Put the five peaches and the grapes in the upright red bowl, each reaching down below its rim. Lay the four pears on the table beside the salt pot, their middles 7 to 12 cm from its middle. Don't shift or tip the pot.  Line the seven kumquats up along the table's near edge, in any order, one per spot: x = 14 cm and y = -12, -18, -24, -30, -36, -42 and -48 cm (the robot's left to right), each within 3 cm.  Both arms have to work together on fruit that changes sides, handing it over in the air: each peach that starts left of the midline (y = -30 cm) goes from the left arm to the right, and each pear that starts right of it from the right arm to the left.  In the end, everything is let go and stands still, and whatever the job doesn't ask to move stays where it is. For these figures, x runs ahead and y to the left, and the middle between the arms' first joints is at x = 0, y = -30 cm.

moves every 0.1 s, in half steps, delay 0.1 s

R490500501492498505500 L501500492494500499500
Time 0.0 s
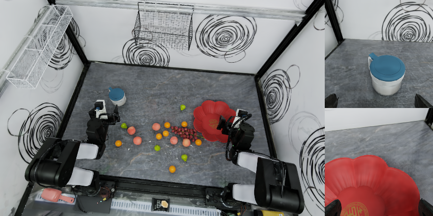C561 R595699347509541591599509487091 L436690357498520598600501502092

R480500500485496507500 L505502486488500497500
R454494502469492515494 L511502465473502494495
R430482506460490520494 L514508451461502491495
R412486501446488523491 L520520434449502490492
R405506488432490522494 L522534428439502491495
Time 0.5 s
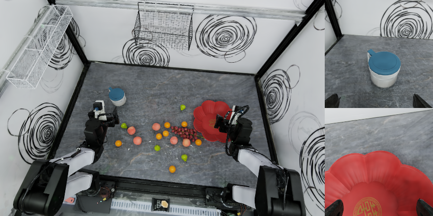C561 R587696348501552585599513491085 L437686351500527596600499501087

R405526474421492519491 L521548422431502494492
R407534466417494513494 L517552414427500496494
R410540459414498507491 L514548410428500498492
R412536455416498501494 L514540406430500500495
R414526455417500495491 L512532405434500504492
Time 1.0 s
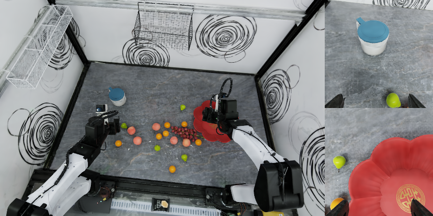C561 R566695351487580558598520494071 L443690339505557582600494498075

R418520455419502489494 L514526402436500505494
R420516453420502483491 L512522403439500509491
R425514448422504477493 L510516405441500511494
R433516443430502474490 L506514409449502512492
R441514443438500473494 L503518413455504514495
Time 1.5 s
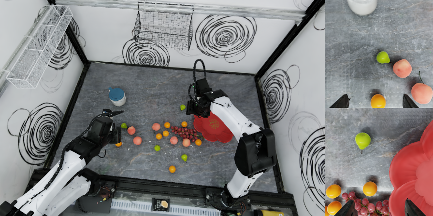C561 R545695352489597521599513492057 L449692323507582557600495494063

R463522441452500476491 L498524432469504513492
R481526447466500481494 L496524452481500510494
R504538453477500486494 L494530478490498505494
R513544469483502489500 L491542491494496504500
R514550477487502491500 L490548499496496504500
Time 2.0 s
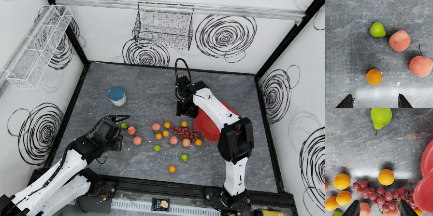C561 R535698347497600502600504493045 L451697314506590544599499489053

R512554481489502491500 L495542506
R511542485491502493500 L499524512
R509530487491500493500 L499510510
R509518487493500493500 L499502508
R509516485491500493500 L494502504
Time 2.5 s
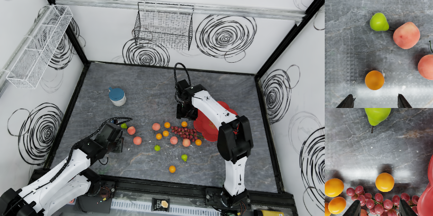C561 R536704346497600501600503492045 L451704314505590543599499490053

R511516483491500493500 L492504501
R510516481491500493500 L492504499
R510514481491500493500 L494504499
R509510483492500495500 L494502499
R505506488494500497500 L496502498
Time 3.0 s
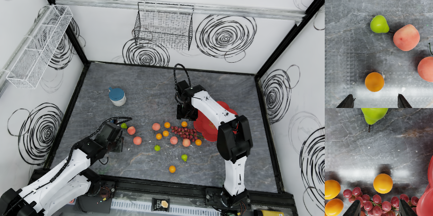C561 R537705346499600499600501492045 L450704314505590543600499491053

R501502492 L496502498
hold
hold
hold
hold
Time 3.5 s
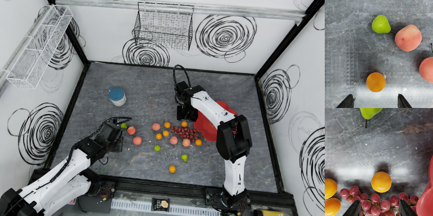C561 R537706345500600498600499492045 L450704315504590544600500491053

hold
R502522500 L500524502
R504544498 L500550504
R504562498 L501566510
R499566508 L506564522
R495552516506500503500 L515538533509500493500
R494536521508500503500 L519518535511502491500
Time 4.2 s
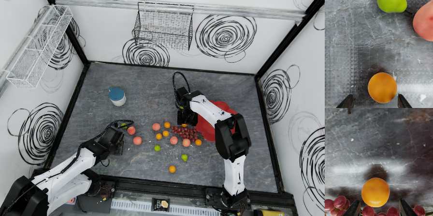C561 R539715341502600494600497492045 L447717312500593537600504492053

R494516521508500503471 L521500532513502491462
R496506518508500503471 L518492525511502491462
R497502512506500501484 L513494515507502493479
R499502508504500502487 L509496509504502496486
R499486508502500502487 L508480503504504496486
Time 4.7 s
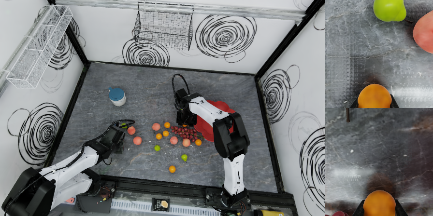C561 R538718343501600496600498492029 L449718316501591541600502493030

R499468508502500502487 L508464497502504496486
R501434506504498502490 L520430480502520496490
R499400506508498503490 L533402465500538498490
R506384481512492503490 L571400438498560498490
R512376455518486504490 L597418409494576501490
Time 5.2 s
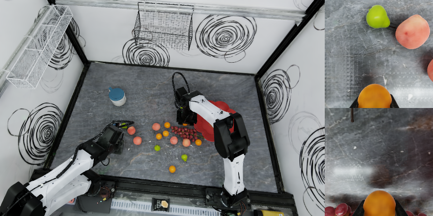C561 R538714343502600495600498492029 L452708314508589545599500483030

R525402412520480504490 L609462390490572505490
R534438379520476502490 L607490395491560507490
R537470366520476502490 L582510429494532504490
R533482375524476504490 L563516465498508500490
R526480385529476508490 L542514498503492494490
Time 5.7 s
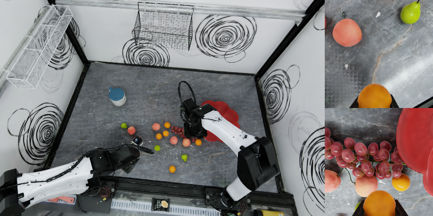C561 R546702318503600501600497503029 L472705294522592532580502439030

R525480390531476507490 L535512511505490488490
R523488394527480508490 L525502514505492488490
R525498395523484506490 L515500509503494492490
R520514426516494505490 L510496505503496494490
R514526451510500503490 L508496503504498496490
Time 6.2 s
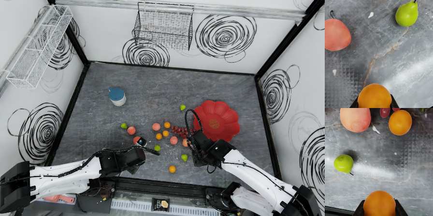C561 R552702292499599515598498519029 L476708295522592533581501442030

R507530483506506503490 L506496501
R498530504506506503490 L504496502
R491512517511504507490 L504498502
R488500519511502507490 L504498500
R487494517509502507490
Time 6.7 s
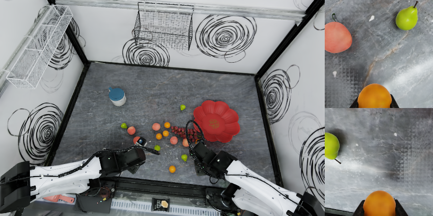C561 R555708286500599515598497519029 L476708295523591535582501443030

R489494515508502505490
R491494513506502505490
R493494511506502505490
R495496508504500504490
R497496506
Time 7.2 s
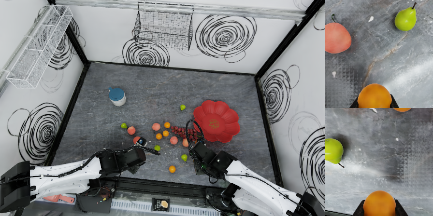C561 R554708288499599517598498518029 L477708295523591535582501443030

R498496504
R498496504
R500498502
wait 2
R500516500 L502518500
R500534500 L504536500
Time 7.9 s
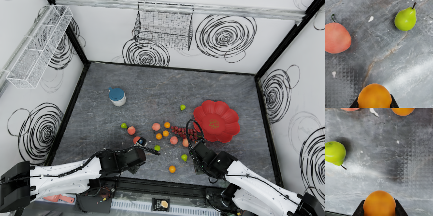C561 R553708288497598518598499518029 L477708295523591535582501443030

R500550500 L504552504
R498556502 L509554507
R495542506 L515536511
R493528509 L519520510501500492490
R493514509504500504520 L517506509501500492519
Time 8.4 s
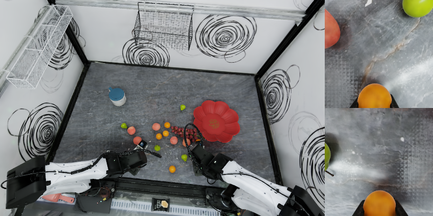C561 R554716288498598517598498518029 L476717295521592534582502443030

R495510506502500502520 L511502507501500494519
R500492500500500500516 L502486500500500498515
R502474496 L496472496
R506438503512500501500 L500436496
R506404518526500504500 L510404501
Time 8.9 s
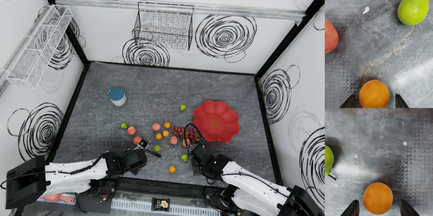C561 R554715288497598519598500518048 L478715295524591535582500443047

R509398553545500506500 L544394520
R515412581552500504500 L561406535
R521452605550502500500 L574442548495500508500
R517472625548500500500 L579468556495500510500
R504498614536496501495 L562494549495502508500
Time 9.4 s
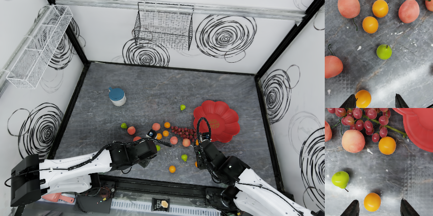C561 R556700300492589545599501516048 L490698302525590536583499444047

R492514595524492502495 L553498538
R484522568516490503500 L534516523
R478522548512490505500 L526528518
R478508530511490507500 L521530514499504494500
R480498524509492507500 L517534513
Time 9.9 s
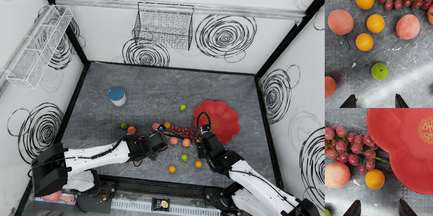C561 R557706313494584553599497516044 L498701308522591535583502444047

R485496515507494507500 L511528507
R487498511504496506500 L508518505
R491500507502496504500 L506508503
R491500507 L504506502
R492502505 L500506500
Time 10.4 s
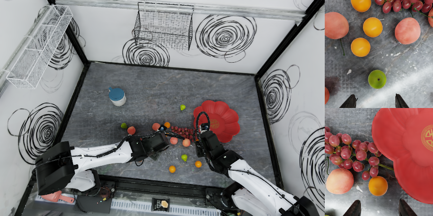C561 R556705315492583556598498518044 L499704309524590536583501444047

R494502503 L500508500
L500506500
L500506498
hold
hold
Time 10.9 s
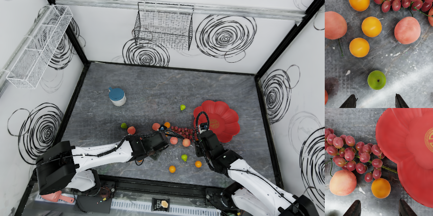C561 R555705315490582556598499519044 L499705309524591535582500443047

hold
hold
R501524508500500500494 L503524506
R501548516500500500494 L507546511
R500566522 L509564513
R492562529 L513564515
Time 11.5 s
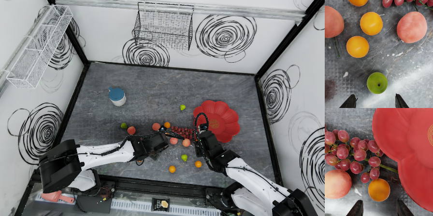C561 R556711315492584554598498518039 L499710309522592534582501443047

R485534533508498505500 L519542514
R483512536513498507500 L521522514503500494500
R484494529513500507477 L519504512505500494465
R491496517508500505477 L515498509503500494465
R495496508504500504485 L510494505504500496480
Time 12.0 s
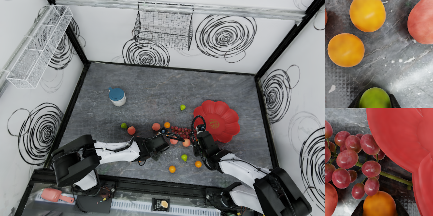C561 R555719319491583554598498519030 L500719311522592533582501443031

R497496506502500502488 L506496503502500498485
R498478500502500502488 L500480500502498500485
R499462494502498502488 L498464496502498500485
R488430475498490500490 L482432502500496500490
R477402460494482499490 L473396510502492498490
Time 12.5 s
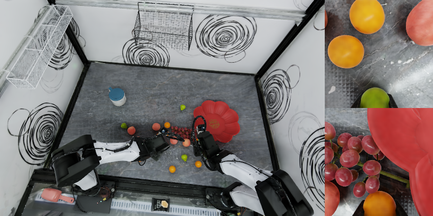C561 R555717318490583555598499519029 L500718311522592533582501443028

R443406441488470495490 L449390542504486496490
R415426421481460490490 L426402569502482498490
R400470404475456484490 L399444589498482504490
R400492406472460482490 L396470595497486506490
R399500416477464484490 L402478599498492502490
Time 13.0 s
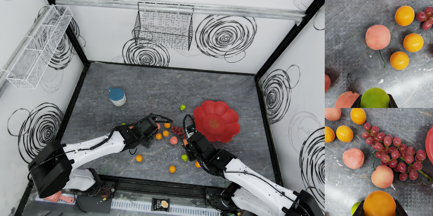C561 R538701308477584548590500544029 L486703324519591538589500455028

R395494427481466486490 L412474604500496500490
R392494435485472491490 L419472611502498498490
R393496441487478493490 L421476613502498498490
R416512455492488495490 L425484609502500498490
R439522469494496497490 L429490606502500498490
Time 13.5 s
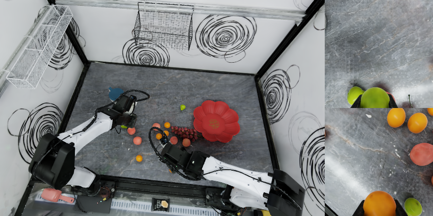C561 R516703295474591532576499565029 L463702346512592538595501468028

R467526489 L453502586504506498490
R478522502500506502490 L474512568504508498490
R482508506503506506490 L498516544506510496490
R488500503502504504490 L511514535508508495490
R494498501 L515498531510506495490
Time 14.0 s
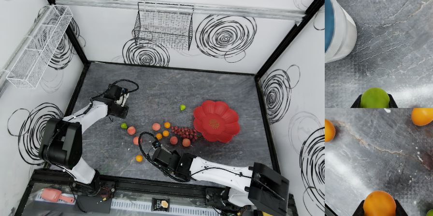C561 R510708293475592530575499566029 L453708358511593535595501468028

L512488525510504495490
L511486517508502495490
L509486515506502496490
L509488513506502497490
L509488511
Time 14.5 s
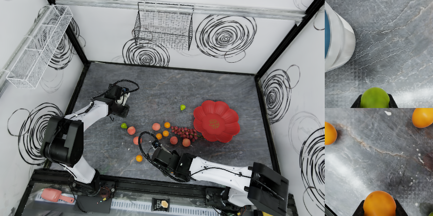C561 R510708293474592530576500565029 L454709360512592537594501467028

L507488511
L507488509
L507490507
L505490508
L502494504
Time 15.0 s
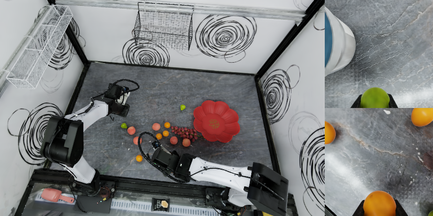C561 R510708293475592531576499565029 L454708361513591539594501467028

L500496502
hold
hold
hold
hold
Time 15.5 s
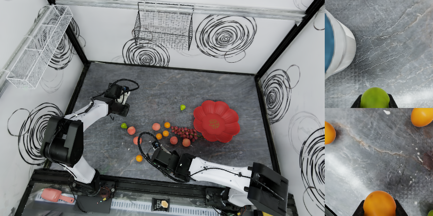C561 R510708293475592531576499565029 L454708361513591539594501466028

hold
R498518500 L502518502
R496538500 L502536504
R494552503 L503552508
R494560504 L500568502
R498550504 L499564494
R495534506 L499554490
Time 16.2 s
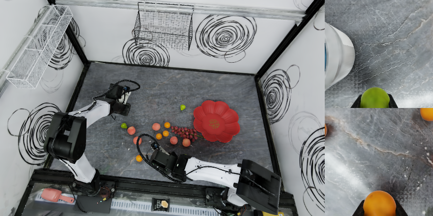C561 R509715293477593530576498565029 L455712364514590541594501467028

R497518506503500506521 L499536490496500500519
R500512504503500506521 L497528488496500500520
R508494499502500502515 L496510480494498501515
R514480495 L494494474492496501500
R521442490502510502500 L491460461488474499500
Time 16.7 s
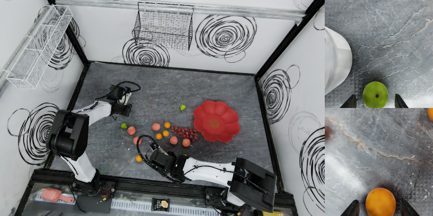C561 R508717293475592531576499565048 L455714365514590542594501467046

R525406486504518504500 L488424449486452497500
R543390504513546507500 L489408441484422495500
R564398523519572506500 L488412435480398496500
R609440555520594502508 L481452421472382496500
R637470579520606500508 L474484410466372497500
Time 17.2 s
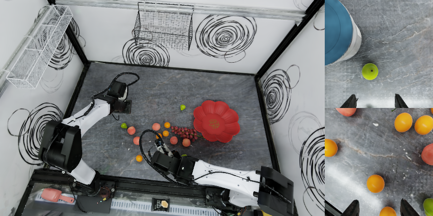C561 R512701294478588541587499548050 L457699360507591541600494497046

R644490594520600502510 L468500406464366499500
R647500602520590502505 L468498408466364501500
R619518580516560501505 L471498414470378503500
R587528561512534499500 L471508414470392505500
R546532540508514501500 L469522422475424508505
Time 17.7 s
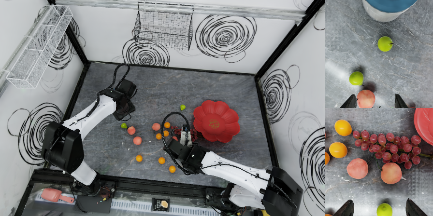C561 R534700310504584554600497497062 L458695348491597524577491563046

R521532530508504503500 L469532438479450512505
R508522519506500501500 L470546456485472511500
R507518509 L471560464485482513500
R508512505 L471568466485490513500
R512510503 L474566474489492513500
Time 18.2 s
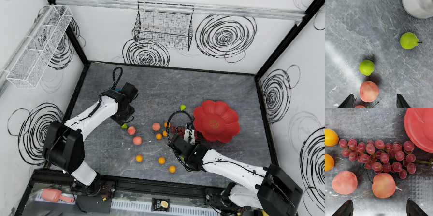C561 R537703314505582556600499493062 L457698343488598516559494580050

R514510503 L476550478491494511500
R516510501 L476536478491494511500
R514510501 L478526478491494511500
R508504501 L476524474489494513500
L476524472487496513500
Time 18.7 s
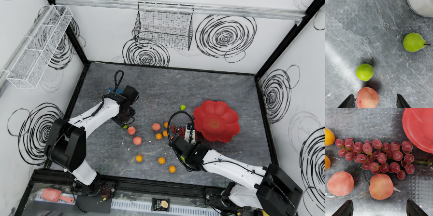C561 R538705314506582556600498493062 L457702343488598517559493581050

L473524470487496513500
L478522474489496511500
L482514477491496509500
L489506487495498506500
L493502493
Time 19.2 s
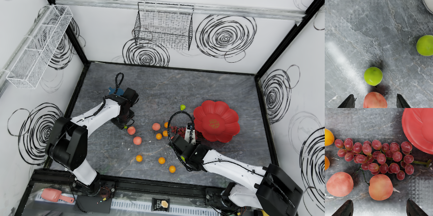C561 R538705314506582557600498493062 L455705341484598513557499582050

L496500494
L500500496
hold
hold
hold
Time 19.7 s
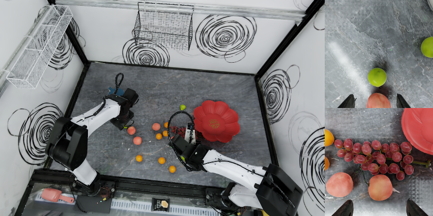C561 R538705314506582557600498493062 L454705340482598511557501582050

hold
R501524508 L498524502
R503548516 L496548504
R504570522 L497568506
R500578524 L497572516
R488554523503496506500 L502552524508500495500
R482534522503496508500 L505532530511500493500
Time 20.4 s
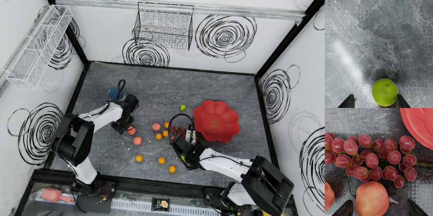C561 R541715317510583556599494491062 L453716337480598507556506582050

R479514514503494510460 L506514528511502493463
R483510508501496508460 L506504522510502495463
R486508499499496506478 L504500518506502496478
R490510497496496504486 L503500514504502496486
R491494489496496502486 L503484512504502498486
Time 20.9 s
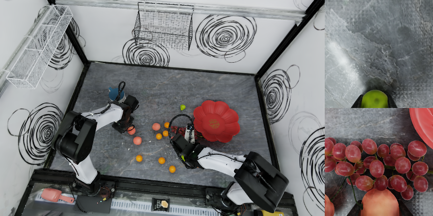C561 R540717320507581558600497491038 L453719339481598510556502583027

R491478483496496502486 L505466510504502498487
R508444479490490503490 L498430522511502509490
R522410480488486503490 L489396535520502518490
R562400499482476504490 L462388573528504526490
R598414516478470500490 L436398596531502532490
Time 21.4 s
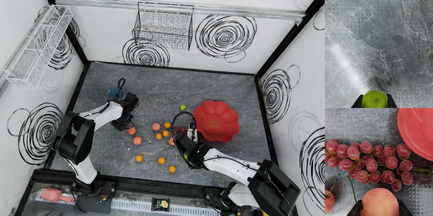C561 R543708318504582557600499494038 L451712342477596513556503583027

R633452529469464495490 L429446588520502526490
R633478533465452495490 L430486574512502519490
R618492540470448499490 L456518548503504512490
R600496546476444504490 L481524536504506506490
R560512541484450505490 L497508530508506501490
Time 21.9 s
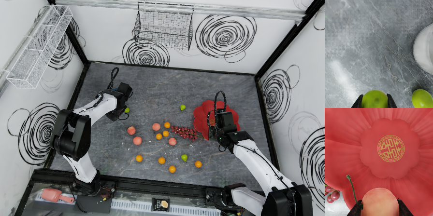C561 R575700328504590544600497498038 L440708353465592519555504584027

R529520536493458507490 L500498524510506501490
R496524524499468508490 L499496516506504501490
R480522526505476510490 L497496512
R478508524509484507490 L497494510
R481502518507490507490 L497494510
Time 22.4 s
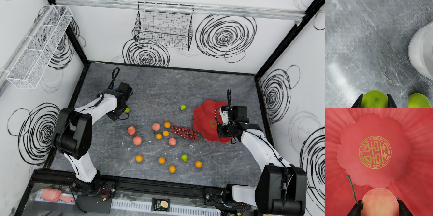C561 R584705332497593537599497515038 L440709355466591521557502582027

R483500508505492508490 L497494510
R482502504503494508490 L499496508
R484502503501494508490 L499496506
R484502501501494508490 L500496504
R486502501501494508490 L500496504
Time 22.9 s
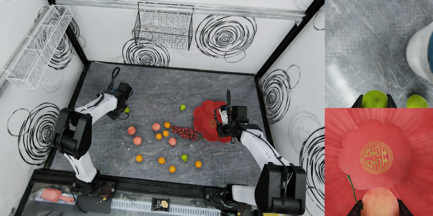C561 R583705334496592539599498517038 L440708356465591523557502582027

R490502501501496506490 L500498504
R494502501 L500498502
L502498502
L502498502
L502498502
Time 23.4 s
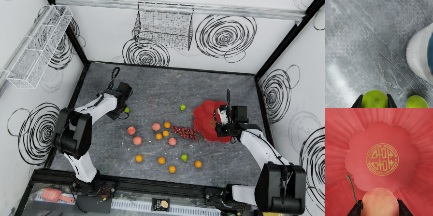C561 R582705334492592539598501519038 L440708356465591523557502582027

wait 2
L502498502
R502518502 L500516504
R501536506 L499532508
R501548508 L495548508
R499548514 L490560503
R500530518 L490554497
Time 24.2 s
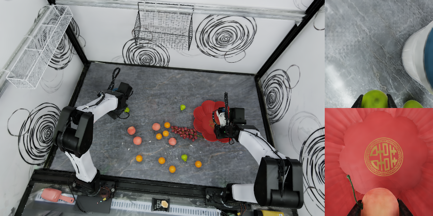C561 R581712333491593537598502519038 L440711359465591524557500582027

R500516520506502497490 L491544493
R500502518506502497521 L496528494500500500521
R501498514506502497521 L495520492498500500521
R503480506504502498515 L499498486498500500516
R504464498 L500478482
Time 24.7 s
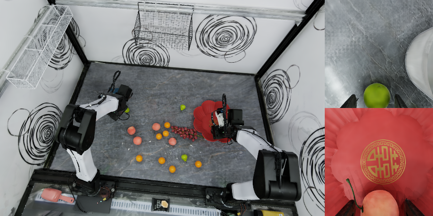C561 R582715335491592538598501519057 L439716360465590525557499582046

R503430488500494496500 L510430473
R502396482497486494500 L518384470
R481382486493458487500 L520372478500500500540
R462392479484436481500 L518388476500500500540
R427436470474416476508 L505442469494498503527
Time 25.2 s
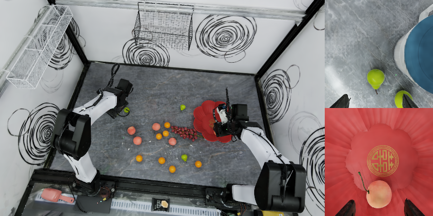C561 R581702335491592538596497528057 L442701360466590527558497582074

R398470460466404473508 L497482464488496503506
R384496462461400469510 L496494472492498503500
R391502465463400467506 L498492482
R397496473469402467508 L501492488
R401490474471404466505 L501492488
